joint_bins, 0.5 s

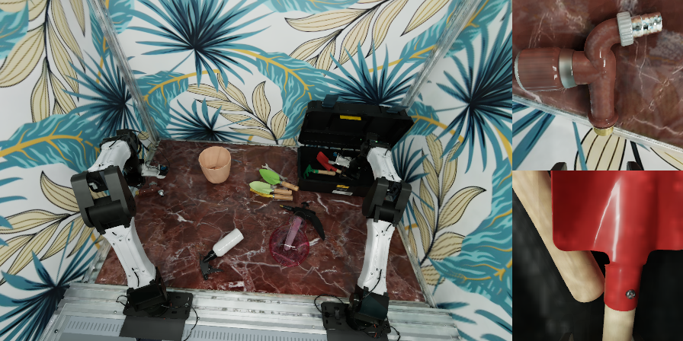R joints -11 150 141 -66 -15 -79, 560 -370 30, 28 21 -94, 91 -36 19, 35. L joints 23 118 99 -60 -7 96, 398 494 91, 11 20 -97, -95 -28 -16, 38. Camera -101 20 817, 64 1 -77, 6 -100 3

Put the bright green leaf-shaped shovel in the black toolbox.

127 99 134 111 128 146 96 128 128 128 128 128 128 102
